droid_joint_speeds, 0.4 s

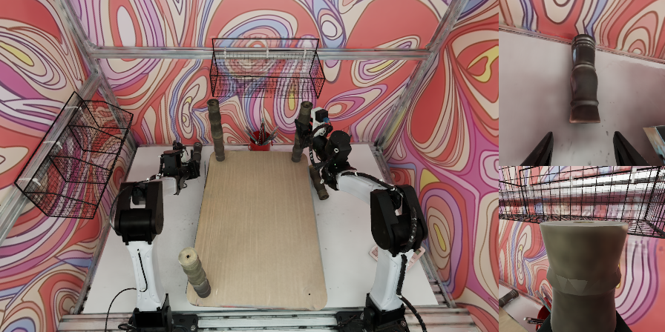R joints 12 116 78 45 -14 1, 577 -136 295, 89 44 13, 44 -90 2, 35. L joints 1 125 77 12 9 -12, 572 286 52, 79 -15 -60, 2 -96 26, 55. Camera -112 61 894, 63 -2 -78, -2 -100 1

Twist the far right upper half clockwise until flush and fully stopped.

[0.06, 0.00, 0.00, -0.01, 0.22, -0.03, 0.65, 0.00, 0.00, 0.00, 0.00, 0.00, 0.00, 0.38]
